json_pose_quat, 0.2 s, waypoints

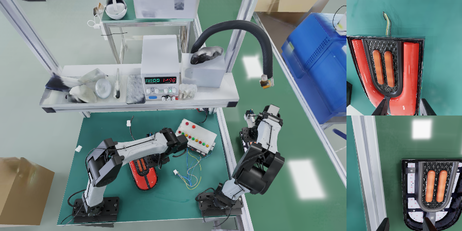R 263 -444 113, 20 -3 -98, -2 -100 2, 40. L 168 31 84, -1 39 -92, 32 -87 -37, 39. Camera -111 -50 945, 53 -3 -85, -5 -100 1
{"right": {"position": [0.263, -0.444, 0.113], "rotation": [0.013, 0.995, -0.008, 0.101], "gripper": 0.040}, "left": {"position": [0.168, 0.031, 0.084], "rotation": [0.195, -0.967, -0.161, -0.029], "gripper": 0.039}}

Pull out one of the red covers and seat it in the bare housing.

{"right": {"position": [0.255, -0.404, 0.123], "rotation": [0.018, 0.995, -0.029, 0.095]}, "left": {"position": [0.172, 0.026, 0.104], "rotation": [0.159, -0.973, -0.165, -0.038], "gripper": 0.040}}
